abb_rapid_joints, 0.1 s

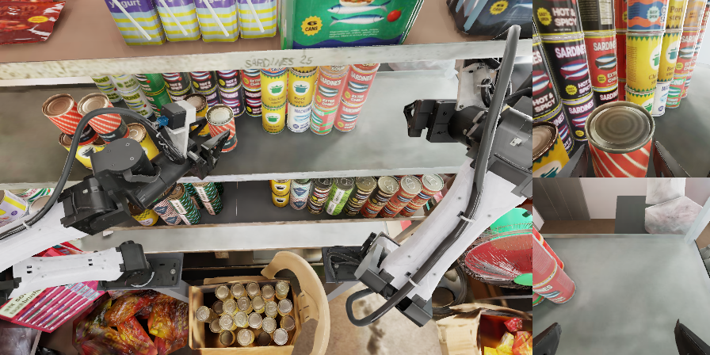R joints -42 59 103 -87 -34 -25, 191 -355 428, 83 1 -55, 0 -100 -3, 92. L joints -66 49 53 -8 -24 -1, 194 55 394, 76 -65 -6, -65 -76 -2, 51. Camera -165 -45 839, 48 1 -88, -3 -100 -2
T_ROB_R: MoveAbsJ [-42.1,58.9,103.4,-87.3,-34.1,-25.5], vmax, fine, tool0;
T_ROB_R: g_MoveTo 91.8;
T_ROB_L: MoveAbsJ [-65.6,49.2,53.0,-8.2,-24.3,-0.6], vmax, fine, tool0;
T_ROB_L: g_MoveTo 50.8;

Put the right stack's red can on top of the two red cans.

T_ROB_L: MoveAbsJ [-64.9,41.9,54.9,-15.0,-17.1,0.1], vmax, fine, tool0;
T_ROB_L: g_MoveTo 40.1;
